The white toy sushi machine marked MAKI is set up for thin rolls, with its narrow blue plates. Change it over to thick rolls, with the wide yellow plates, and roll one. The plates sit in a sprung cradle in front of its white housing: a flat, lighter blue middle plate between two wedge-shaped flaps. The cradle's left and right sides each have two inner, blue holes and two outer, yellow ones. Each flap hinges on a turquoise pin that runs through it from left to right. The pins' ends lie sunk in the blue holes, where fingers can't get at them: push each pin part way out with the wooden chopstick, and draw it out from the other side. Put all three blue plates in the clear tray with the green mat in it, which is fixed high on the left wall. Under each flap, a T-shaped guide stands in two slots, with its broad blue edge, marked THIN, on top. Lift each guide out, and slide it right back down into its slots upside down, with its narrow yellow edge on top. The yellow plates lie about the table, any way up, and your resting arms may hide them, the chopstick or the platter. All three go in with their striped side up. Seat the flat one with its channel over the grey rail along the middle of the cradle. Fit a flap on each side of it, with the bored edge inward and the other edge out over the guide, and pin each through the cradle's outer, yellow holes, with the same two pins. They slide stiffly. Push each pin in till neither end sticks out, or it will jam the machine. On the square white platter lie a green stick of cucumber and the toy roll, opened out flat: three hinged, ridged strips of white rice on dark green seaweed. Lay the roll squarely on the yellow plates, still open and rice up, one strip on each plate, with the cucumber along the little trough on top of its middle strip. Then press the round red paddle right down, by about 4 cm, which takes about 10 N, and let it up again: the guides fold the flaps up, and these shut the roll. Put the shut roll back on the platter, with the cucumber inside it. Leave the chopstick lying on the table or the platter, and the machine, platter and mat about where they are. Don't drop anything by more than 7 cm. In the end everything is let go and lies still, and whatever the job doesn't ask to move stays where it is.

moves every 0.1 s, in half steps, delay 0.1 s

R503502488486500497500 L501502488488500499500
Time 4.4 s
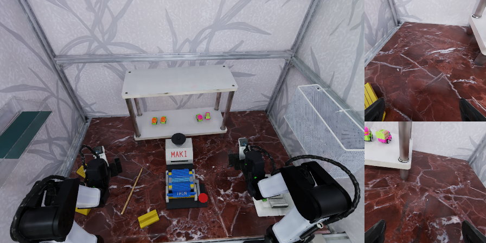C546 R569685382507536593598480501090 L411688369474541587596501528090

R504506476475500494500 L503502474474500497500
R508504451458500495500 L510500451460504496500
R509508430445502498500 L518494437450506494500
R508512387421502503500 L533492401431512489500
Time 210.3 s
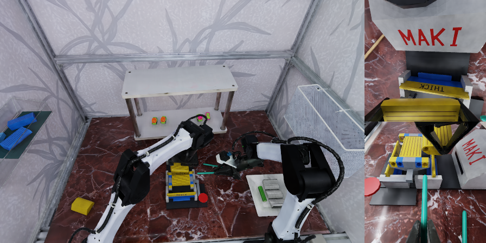C546 R534689354414551496495499600007 L496683360476596516597524507076

L523522508501500494490
L528526513503500486490
L526530513502500482490
L520528509502500478490
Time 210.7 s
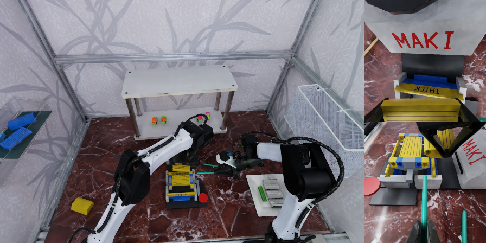C546 R534689354414551496495499600007 L497683361478596517598521507076

R492498500497500497494 L518522501500502475490
R482496499495502497494 L516520496498504475490
R477492500497500495494 L514520495498504477490
R475492500 L511520497498506477490
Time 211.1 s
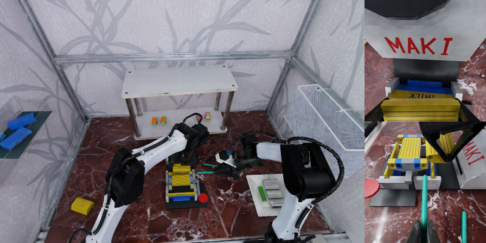C546 R533689354414551496496501600007 L498686362489597520599509510076

R485492502 L506520493496506483490
R493494504503500495494 L502522490495506486490
R497496505503502495494 L501520488494506490490
R497498503 L496522483493506496490
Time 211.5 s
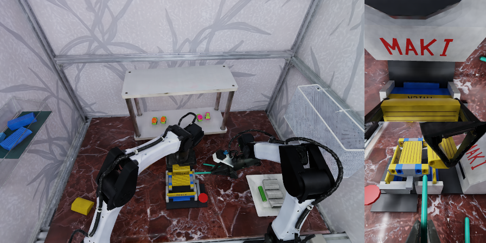C546 R530688354415552495495502600007 L498687363498598521600500510076

R499498504 L493522478492506500490
L490522475491506504490
L492522475488506505490
L492520475488506505490
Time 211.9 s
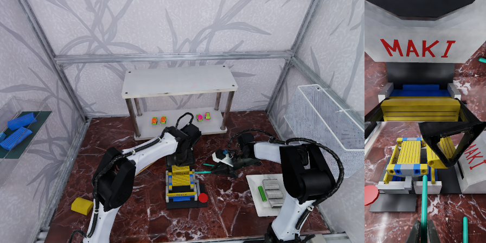C546 R530688354415553496496502600007 L497688363501597522599496510076

L492520475488506505490
L492520473488506505490
L494520474488506507490
L494518474488506507490
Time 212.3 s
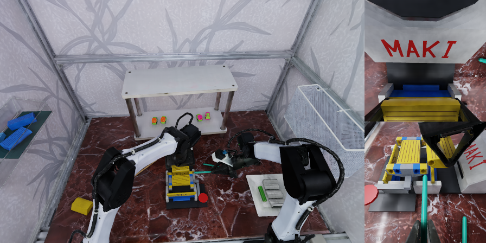C546 R530688355416554496496501600007 L497688363502597523599496510076

L494518474488506507490
L494518476488506507490
L492514482488506507490
L490512489490504508490
L491510496490504508490
L492508500490504508490
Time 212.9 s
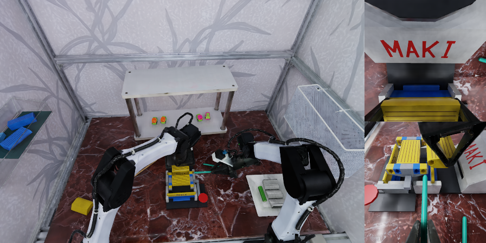C546 R530688355416554496496501600007 L497688363501598522600497509076

L497506512493502504490
L497500528
L495494536
L494492542503496503490
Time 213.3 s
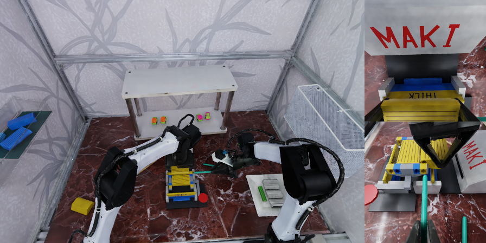C546 R530688355416554496496501600007 L497689360500599515600499505076

L490480541505494503490
L488472538505494503490
L486458530507494504490
L485448525505494505490
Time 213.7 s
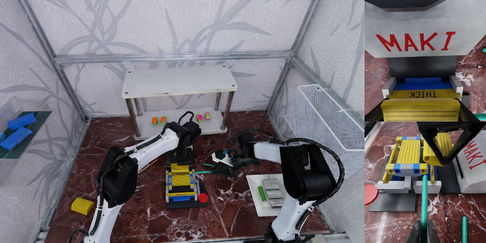C546 R530688355416554496496501600007 L496686361500599512600500504076

L485452519507494514490
L484458514511494521490
L483480502510494534490
L486494490508494543490
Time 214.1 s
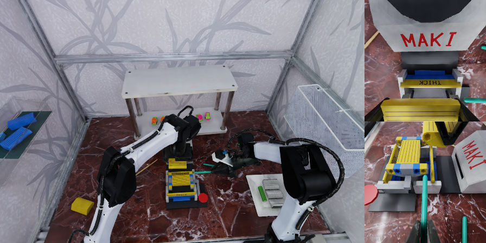C546 R530688355416554496496501600007 L493678361494599512600506504076

L503500497510494535490
L513500507513494524490
L503498519515490514490
L499496527516490508490
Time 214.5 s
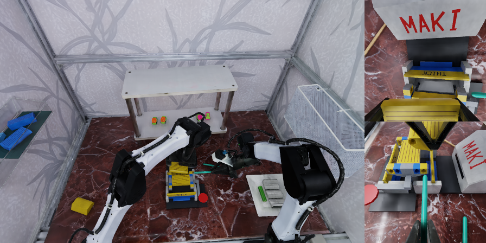C546 R530688354416554496496501600007 L495678356479597510598521501076

L496496530515490506490
L498498531516490504490
L500498531514490502490
L502500532514492502490
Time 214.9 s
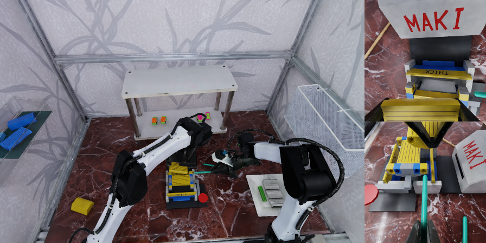C546 R530688354416554496496501600007 L494678356476597511597524502076

L503500528512494501490
L501502521508496500490
L501500513507496498490
L502500509
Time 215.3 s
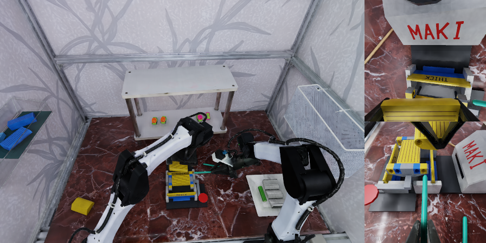C546 R530688354416554496496501600007 L495678358475596515597525505076

L502500507
hold
hold
hold
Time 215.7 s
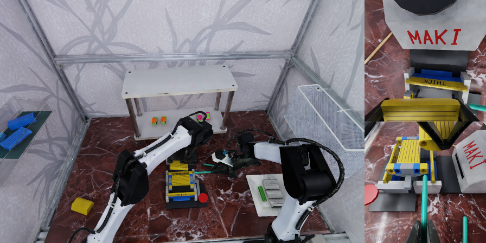C546 R530688354416554496496501600007 L495678360476596516597523507076

L499500496
L499498496
L499498496
L499498496
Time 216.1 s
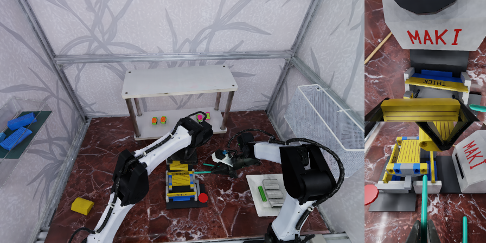C546 R530688354416554496496501600007 L495678360476596516597523507076

L499496498
L502494499
L502492500
L502492500
L502492500
L502492500
L502492500
L505502503
L509514506
L509524506
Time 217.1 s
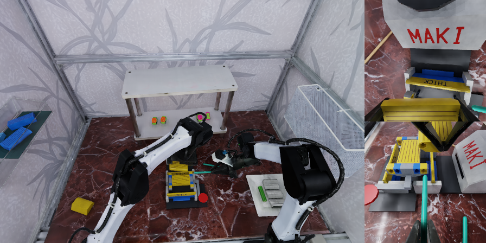C546 R530688354416554496496501600007 L495679359475596516597524507076

L507532506
L508536502
L510532502
L516526504
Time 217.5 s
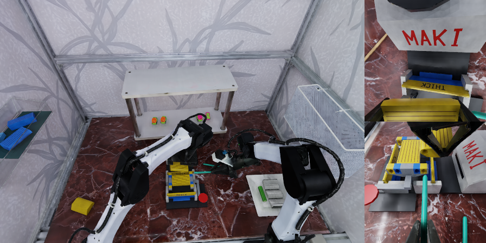C546 R530688354416554496496501600007 L495681360476596516597523507076

L518526501
R499500498500498500494 L523530506499502496490
R499498498502498499494 L528534511502500490490
L529538509502500484490
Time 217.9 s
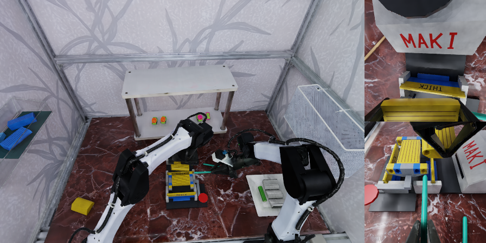C546 R530688354416554496496501600007 L497681361478596518598521507076

L524542504499502479490
L516532500500502477490
L517518498501502473490
L515520498499504473490
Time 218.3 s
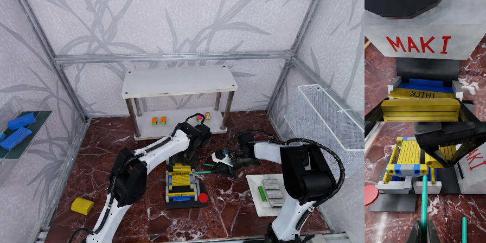C546 R530687354416554496496501600007 L498685362485597520599513509076

L513522497499504473490
L507524496497504479490
L504524493496506484490
L502522492495506488490
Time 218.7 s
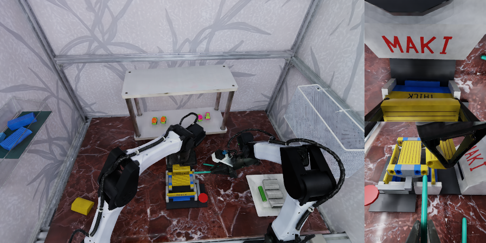C546 R530687354416554496495500600007 L498686362496598521600502509076

L500524485493506494490
L497524481492506498490
L494526476492506500490
L496524476491504502490
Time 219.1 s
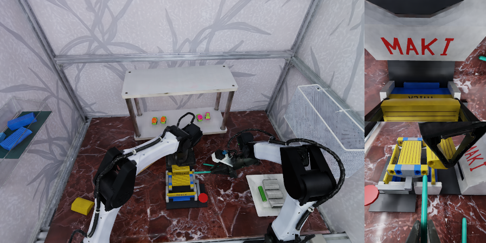C546 R530687354416554496495500600007 L497687362500598521600499509076

L496524476491504502490
L496524476489504503490
L493524478489504503490
L493524478489504503490
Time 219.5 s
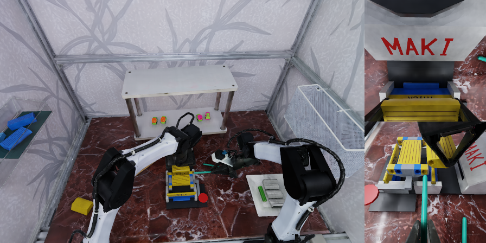C546 R530688354416554496495500600007 L497687362501597523600497509076

L495524478489504503490
L493524478489504503490
L493522480490504506490
L493522480490504506490
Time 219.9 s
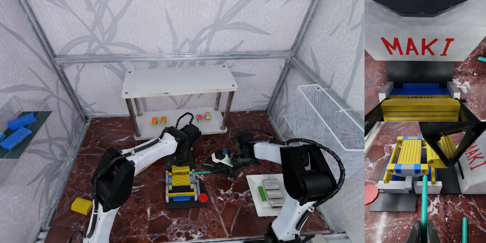C546 R530688354416554496495500600007 L497687362502597523599496509076

L493520480490504508490
L493520480490504508490
L493518486490504508490
L492514492490504508490
L492512498490504506490
L491508502490504506490
L494506509490504506490
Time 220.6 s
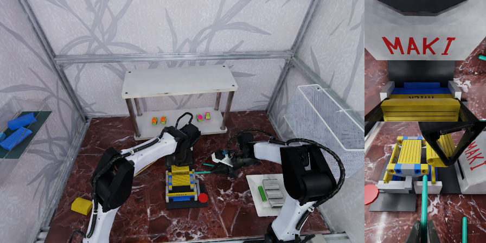C546 R530688354416554496495500600007 L497687362502598520600497508076

L498498522
L496492530
L495488536
L493478537505496503490
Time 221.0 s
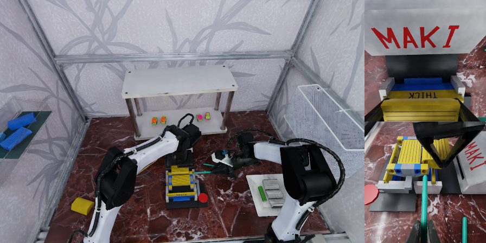C546 R530688354416554496495500600007 L497688360501599514600499505076

L489470536505496503490
L486456530505496505490
L486448521504496507490
L486454515506496516490
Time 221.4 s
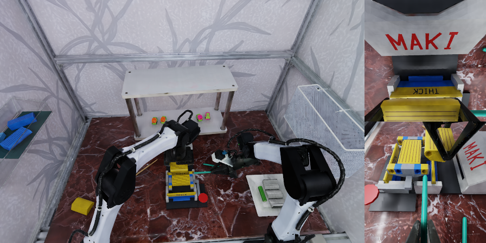C546 R530688354416554496495500600007 L495684361499599512600500505076

L485466509508494525490
L485482502508494535490
L489492493508496541490
L502496499510496534490
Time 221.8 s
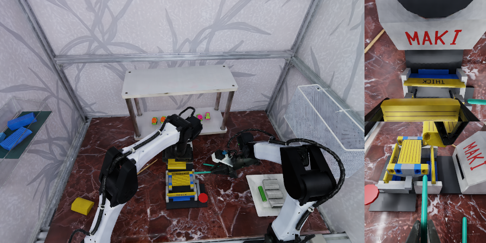C546 R530688354416554496495500600007 L493678360489599512599511504076

L508496508513494524490
L503494519513492514490
L500494525514492510490
L496494526513492505490
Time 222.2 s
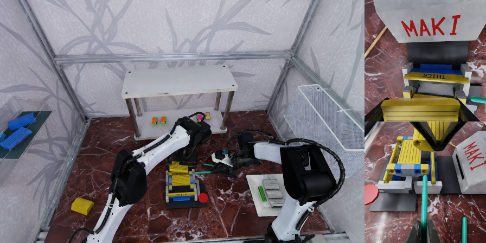C546 R530688354416554496495500600007 L495678357479597511598521502076

L499496527514492503490
L501498527514494503490
L503498528514494502490
L502498523510494501490
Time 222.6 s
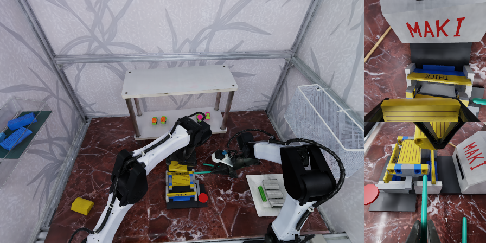C546 R530688354416554496495500600007 L494678358477596513597523504076

L502498517508496500490
L505500512
L505500505
L503500505
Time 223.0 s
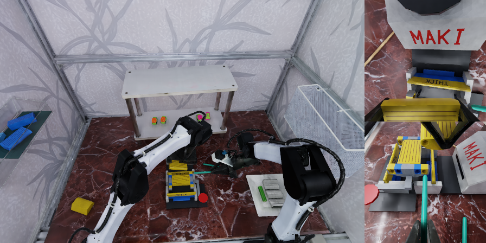C546 R530688354416554496495500600007 L494678360475596515597524506076

L503500503
hold
hold
hold
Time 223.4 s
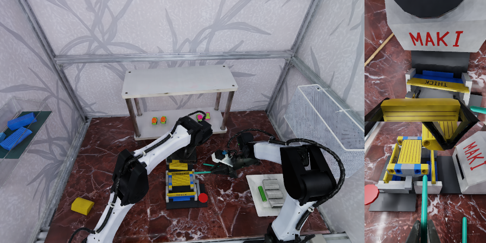C546 R530688354416554496495500600007 L494678360476596516597524507076

hold
R498502500 L504510501
R498502500498498501494 L508522502
L506532500
L505538497496500501490
L504538493493500502490
L508532492
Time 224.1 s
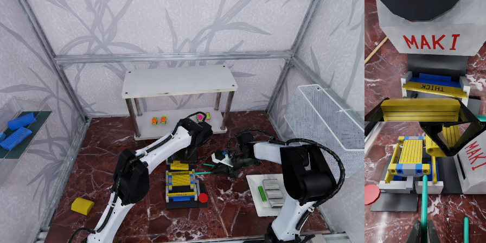C546 R530688354416554495495501600007 L496681361476596517597523507076

L511526490
L515520491
L520516495500500494490
L527514501501500488490
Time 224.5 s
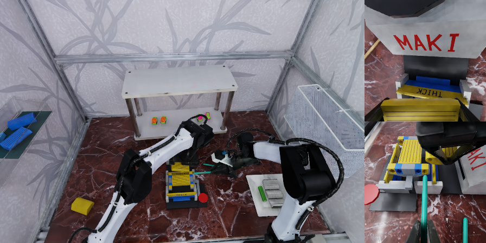C546 R530688354416554495494500600007 L496684361475596516597524507076

L525512500503500480490
L525514500503500474490
L525510500503500466490
L528494503506502460490
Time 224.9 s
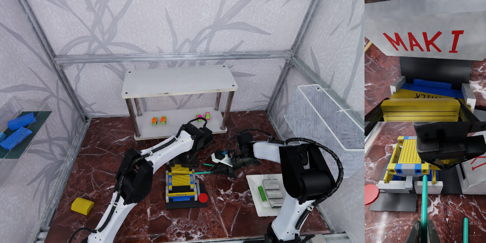C546 R530688354416554495494501600007 L496688361476596516597523507076

L527498499502502459490
L526502496500502461490
L520502493498502467490
L515498491499504471490
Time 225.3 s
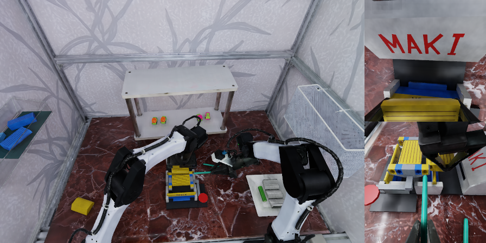C546 R530688354416554495494501600007 L496690362488598517599510508076

L513498491500506477490
L510498486498506483490
L504500483497506489490
L502502478496506491490
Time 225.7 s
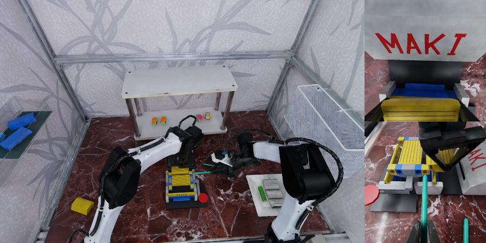C546 R530688354416554495494501600007 L496690362495598518600503509076

L501500480496506493490
L501500480493506494490
L501500480493506494490
L501500480493506494490
